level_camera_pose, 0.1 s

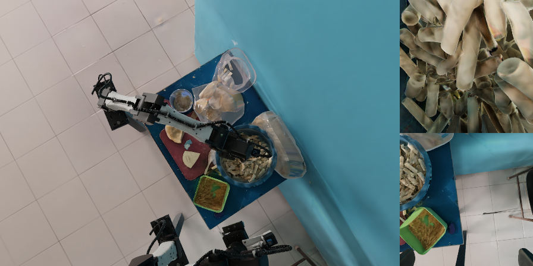R 150 1046 -206, 42 88 21, 42 1 -91, 94. L 146 1296 95, 36 93 -4, -27 7 -96, 20. Camera 1366, 0 99 12, 100 0 0
R538761198542588521542501409094 L537824274536593496473507404020

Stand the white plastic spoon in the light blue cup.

L535819274538593496482503402020
